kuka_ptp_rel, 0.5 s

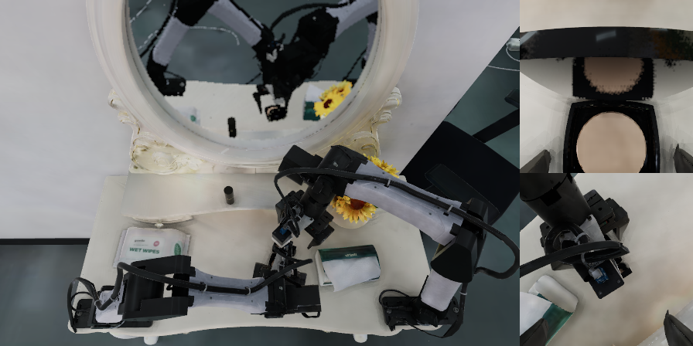R joints 55 108 102 -80 -22 -79, 161 -62 187, -27 28 -92, 71 71 1, 87. L joints -89 126 84 -38 -34 -72, 106 -32 17, 57 -13 -81, -22 -97 0, 90. Camera -91 37 928, 49 -2 -87, -1 -100 1

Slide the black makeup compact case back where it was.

R: GRIP(87.7)
L: PTP_REL {A1 -4.47, A2 -4.74, A3 0.51, A4 -8.18, A5 -0.57, A6 -6.94}
L: GRIP(91.8)
